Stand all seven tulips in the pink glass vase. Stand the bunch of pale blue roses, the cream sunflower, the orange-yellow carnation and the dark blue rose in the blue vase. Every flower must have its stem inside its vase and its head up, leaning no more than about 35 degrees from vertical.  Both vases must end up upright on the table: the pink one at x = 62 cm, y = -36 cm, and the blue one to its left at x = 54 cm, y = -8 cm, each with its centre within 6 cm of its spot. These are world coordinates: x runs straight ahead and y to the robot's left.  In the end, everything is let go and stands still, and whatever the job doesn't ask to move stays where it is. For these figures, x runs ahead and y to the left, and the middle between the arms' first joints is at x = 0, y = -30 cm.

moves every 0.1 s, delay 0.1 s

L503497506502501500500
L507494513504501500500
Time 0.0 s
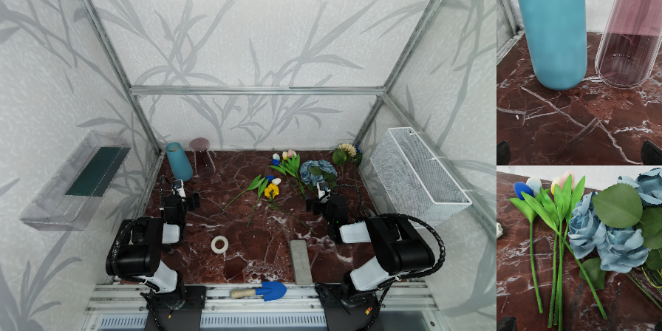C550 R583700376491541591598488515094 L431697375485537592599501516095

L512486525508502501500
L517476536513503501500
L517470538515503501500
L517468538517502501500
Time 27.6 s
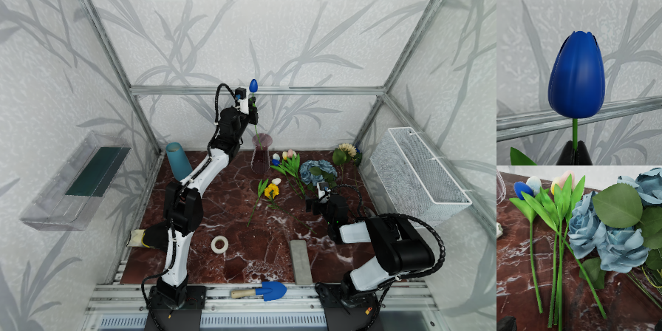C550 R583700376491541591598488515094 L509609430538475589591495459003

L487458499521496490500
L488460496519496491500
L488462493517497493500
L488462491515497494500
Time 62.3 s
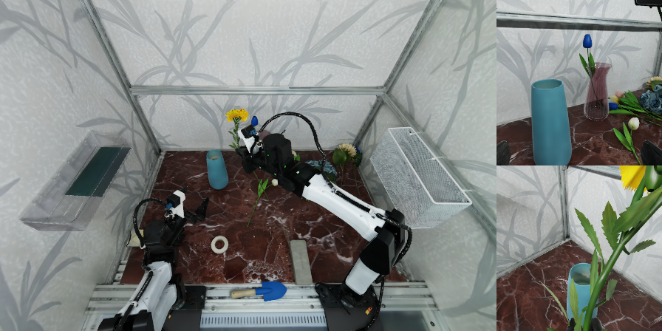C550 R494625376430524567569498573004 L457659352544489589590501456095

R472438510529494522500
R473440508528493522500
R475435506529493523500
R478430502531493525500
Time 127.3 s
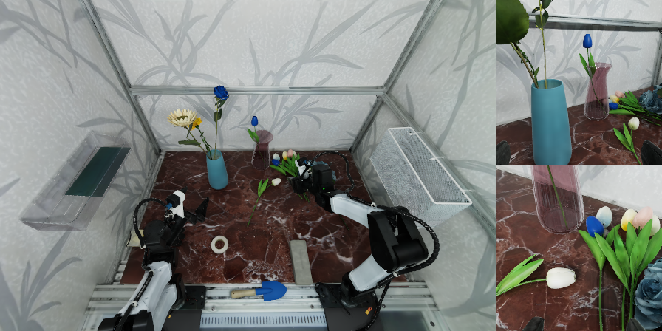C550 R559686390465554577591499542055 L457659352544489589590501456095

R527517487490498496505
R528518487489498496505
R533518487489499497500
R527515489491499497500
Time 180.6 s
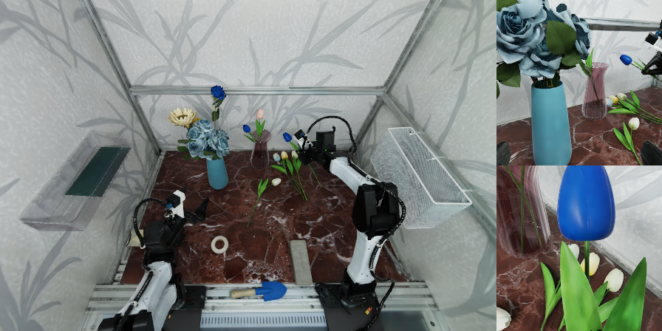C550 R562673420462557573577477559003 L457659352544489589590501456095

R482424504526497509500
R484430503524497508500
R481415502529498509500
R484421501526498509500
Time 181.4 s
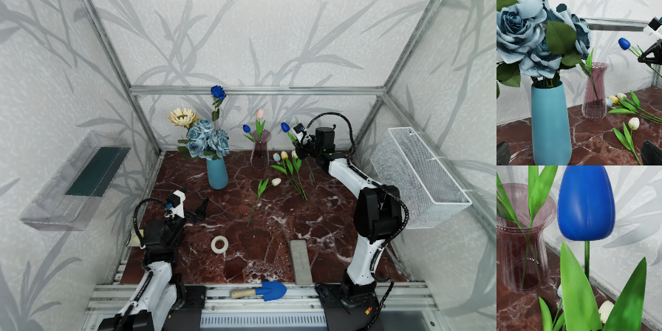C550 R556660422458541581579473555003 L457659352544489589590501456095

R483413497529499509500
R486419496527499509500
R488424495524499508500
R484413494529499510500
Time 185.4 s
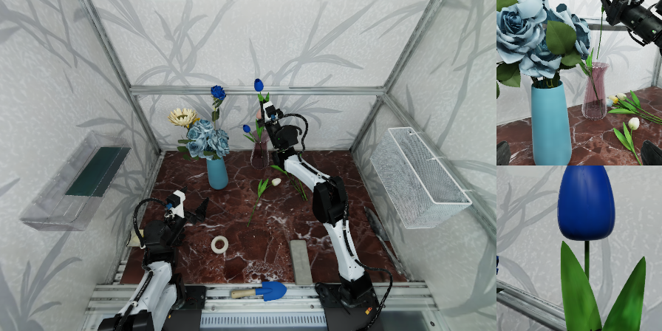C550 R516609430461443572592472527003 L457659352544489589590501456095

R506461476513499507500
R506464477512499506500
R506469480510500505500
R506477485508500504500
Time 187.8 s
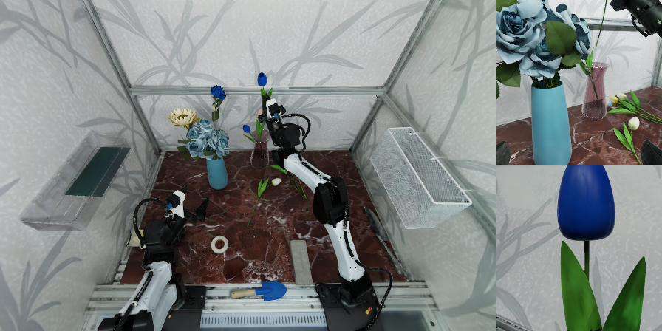C550 R517600425465433566594475525003 L457659352544489589590501456095

R493547526484503497500
R492557528483503496500
R490565529482503496500
R488569528483503495500
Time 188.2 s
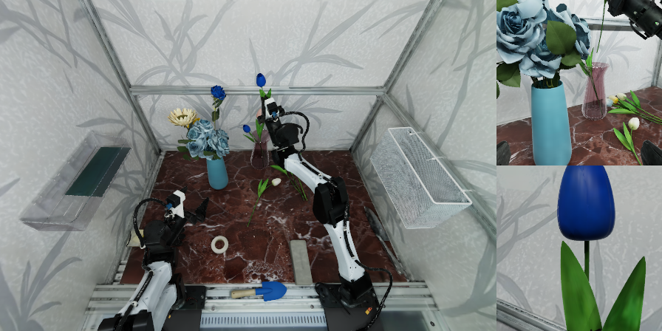C550 R517604429465440572594475525003 L457659352544489589590501456095

R487577529483502495500
R487567523486501495500
R487569522487501495500
R488567520487502496500
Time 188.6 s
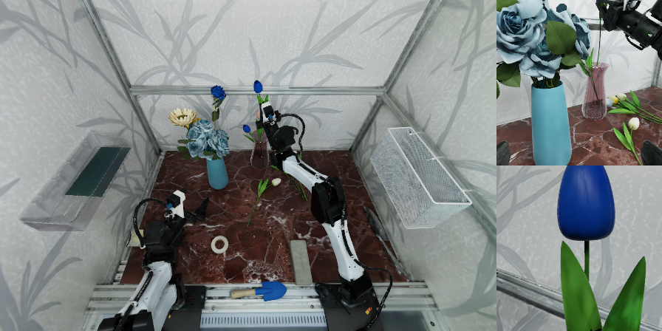C550 R516616434465449579593475525003 L457659352544489589590501456095

R488572519486502495500
R488578519484501495500
R489570516486500495500
R492567513482499494500
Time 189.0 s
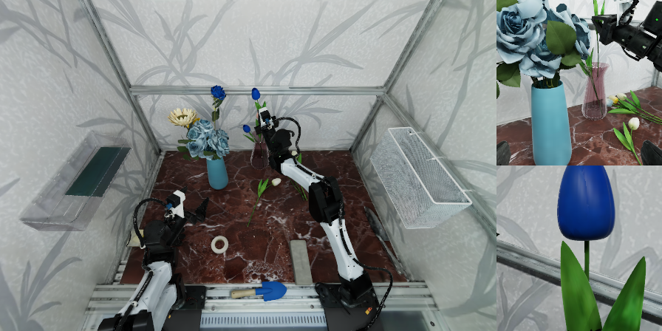C550 R515627438465458584593474525003 L457659352544489589590501456095

R495563510478498494500
R499559508474498493500
R504546504473497494500
R508528500475497495500
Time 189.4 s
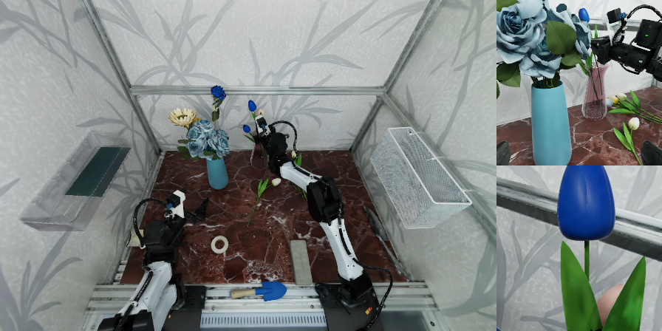C550 R513647442462480590591473532003 L457659352544489589590501456095

R508516497478496496500
R508516498481497497500
R507520499482497497500
R505520499484497497500
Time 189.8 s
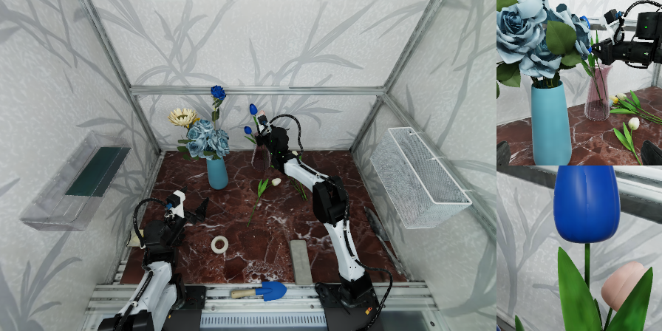C550 R515651441460500592589476539003 L457659352544489589590501456095

R504516498486497497500
R504511498488497498500
R503505498491498499500
R503503498492498500500
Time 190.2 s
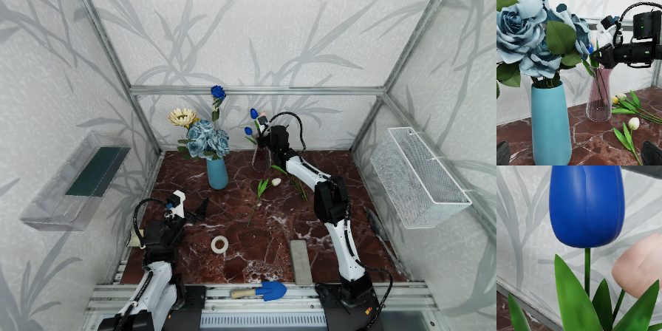C550 R516657441459515590587478544003 L457659352544489589590501456095

R503504498492498500500
R503502498494498500523
R502500499496498501523
R501498499498499501513
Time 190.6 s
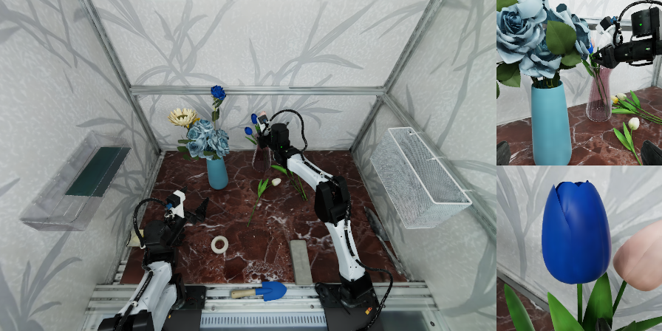C550 R517659441458522588586480546019 L457659352544489589590501456095

R500497499
R500496499
R499496499
R499496500
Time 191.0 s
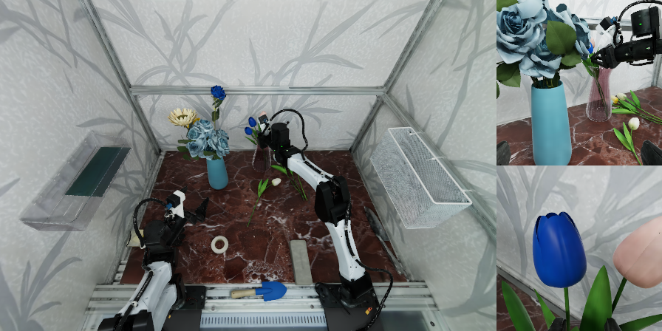C550 R517659441458524588586480546025 L457659352544489589590501456095

R500496500
R500496500
R501496500
R501496501
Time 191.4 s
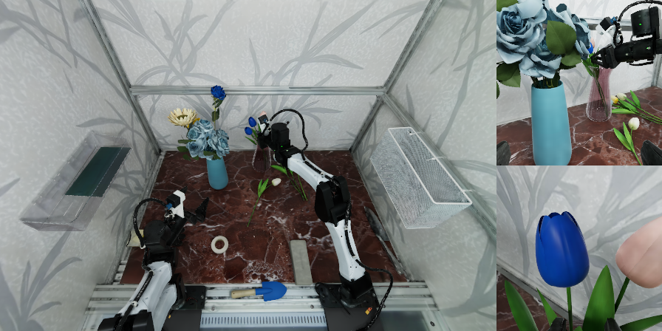C550 R517660440457524587586481547025 L457659352544489589590501456095

R501496500
R501496500
R500496500
R500496500
R500497500
R500497500
R500498500
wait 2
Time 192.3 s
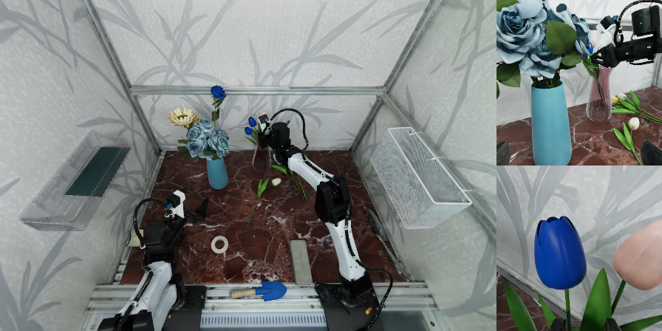C550 R517659440457523587586481547025 L457659352544489589590501456095

hold
R502501496
R504501491
R510500480
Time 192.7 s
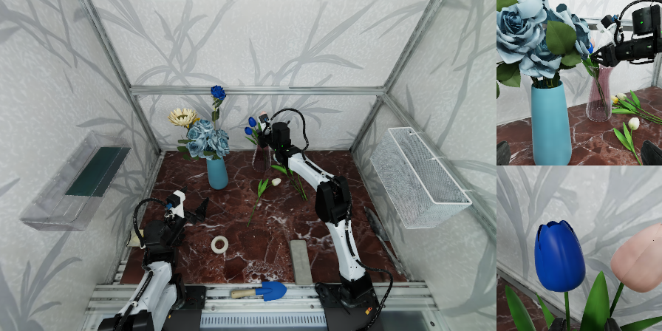C550 R517658440457522588586481547025 L457659352544489589590501456095

R514499472
R521499469497501500500
R525497470495502500500
R532506477489504499500
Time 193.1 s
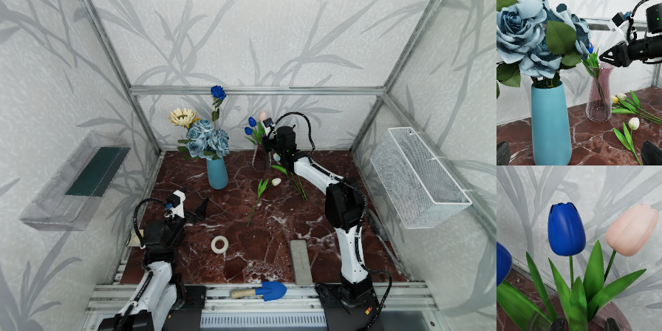C550 R523656431458525587586481547025 L457659352544489589590501456095

R537518483483506498500
R536539490478507497500
R534559493473507495500
R524563493475505495500
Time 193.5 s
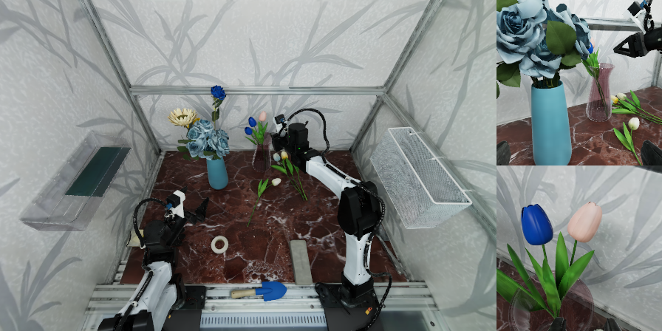C550 R534652427463531588590486542025 L457659352544489589590501456095

R521567495475505495500
R519567498476505496500
R519568501476505495500
R520573504476506495500
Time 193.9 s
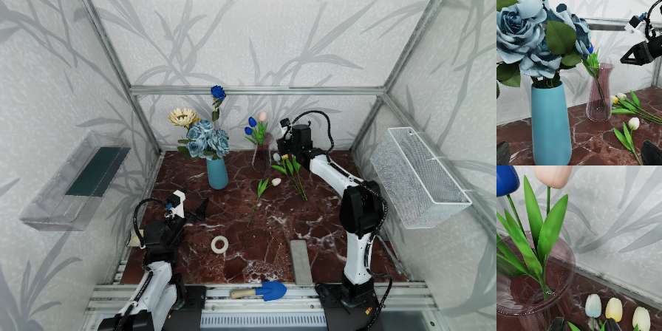C550 R542662426469546583592490539025 L457659352544489589590501456095

R520577504476506495500
R520578503475506495500
R521577502475506495500
R522576502476506495500
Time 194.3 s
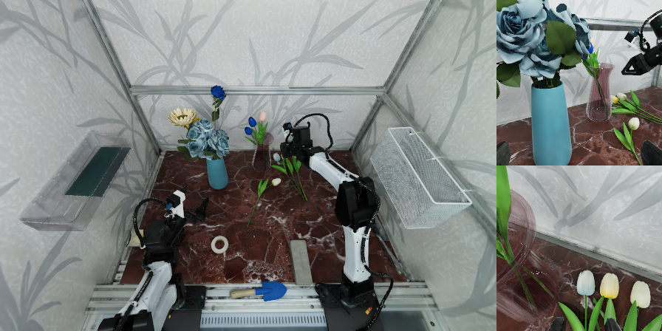C550 R548675429475559577594494535025 L457659352544489589590501456095

R522574499476506495500
R515563496480504496500
R513559494481504496500
R512555494482504496500
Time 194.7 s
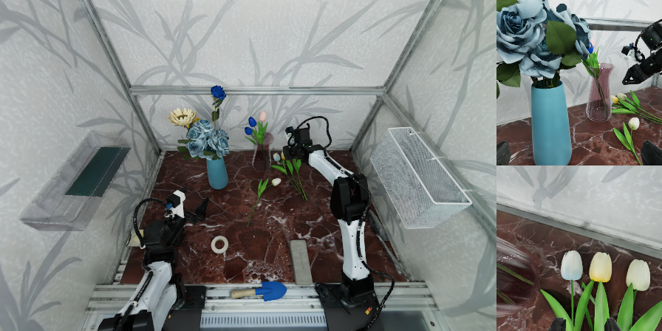C550 R554687431481570569595497530025 L457659352544489589590501456095

R512553496483504496500
R513553494483503496500
R513553492484503496500
R511549491485502496500
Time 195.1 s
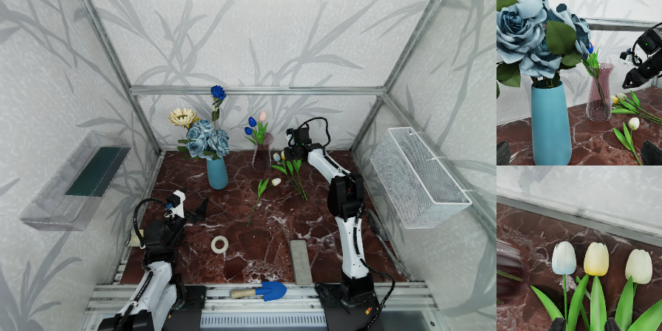C550 R556692433483575564596498528025 L457659352544489589590501456095

R509545491486502496500
R507543492487502497500
R507543492487502497500
R508544492487502496500
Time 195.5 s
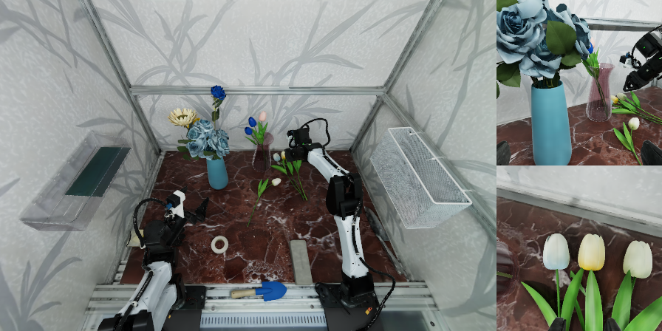C550 R558696433484578561596499526025 L457659352544489589590501456095

R509544491487502496500
R508541490488502496500
R506539489489501497500
R505536490490501497500
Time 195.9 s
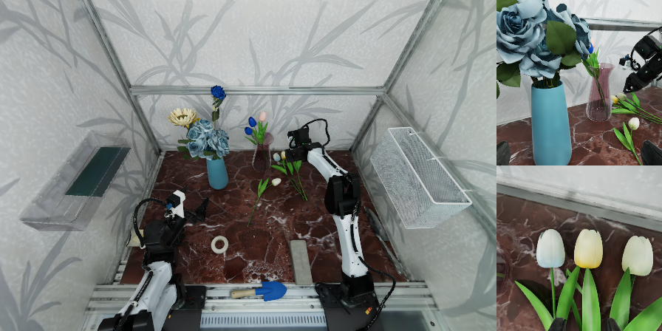C550 R559698433486580558597499525025 L457659352544489589590501456095

R504535491491501497500
R504535491491501497500
R504535491491501497500
R504532491491501497500
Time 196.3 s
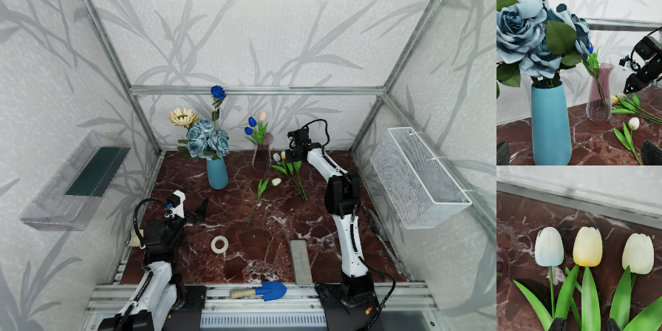C550 R559700433486581557597499525025 L457659352544489589590501456095

R503522493493500498500
R502508497497500499500
R500496501
R500492503
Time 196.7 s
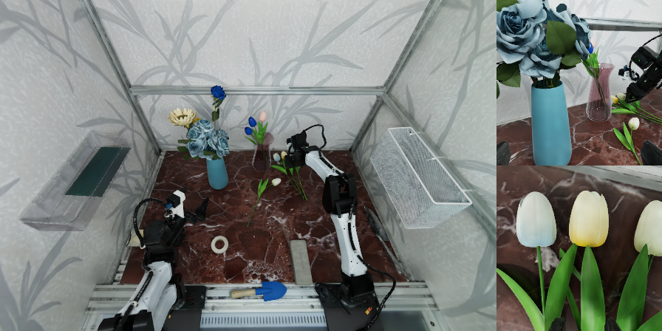C550 R560709430488586550597499525025 L457659352544489589590501456095

R500493503
R500494502
R500495502
R500496501
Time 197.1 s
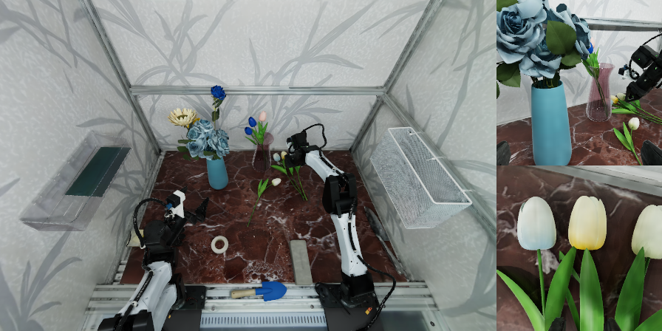C550 R560708431488585551597499525025 L457659352544489589590501456095

R499496501
R499496501
R499496501
R499497501
R500499502
R500501504
R500507507
R500513511
R500522511
R499532509
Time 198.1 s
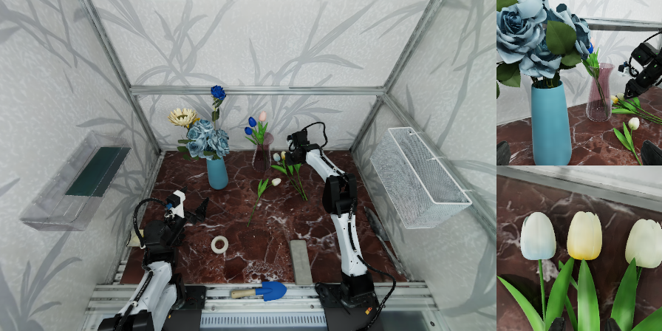C550 R560705433488583554597498524025 L457659352544489589590501456095

R499536505496499499500
R499529502496499499500
R499524501497499499500
R499521501497499499500
